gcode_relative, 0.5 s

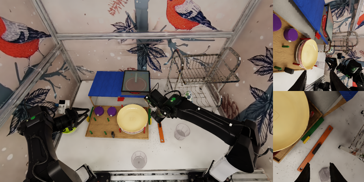R 305 -63 165, 40 2 -91, 61 -75 25, 31. L 265 320 252, 64 -66 -40, 14 -41 90, 40. Camera -48 61 797, 64 0 -77, -1 -100 -1

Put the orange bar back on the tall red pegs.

T1 G91 G1 X10.5 Y-16.2 Z-52.3 A6.8 B2.4 C-18.1 S32.3
T2 G91 G1 X0.0 Y0.0 Z0.0 A0.0 B0.0 C0.0 S40.2
